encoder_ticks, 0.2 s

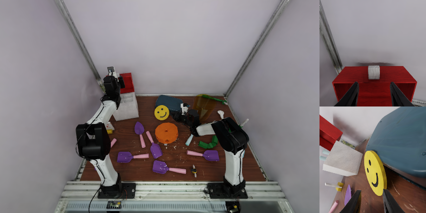R joints 23 122 59 48 -24 47, 475 -30 81, 65 71 -28, 28 -56 -78, 31. L joints 3 110 93 14 -9 0, 604 361 330, 98 20 -7, 20 -98 0, 52. Camera -49 63 800, 64 1 -77, 0 -100 -1
2308,3437,2714,2590,1771,2586,31,2085,3305,3107,2208,1948,2052,52

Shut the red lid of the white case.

2308,3437,2714,2590,1771,2586,30,2092,3380,3201,2183,1955,2053,52
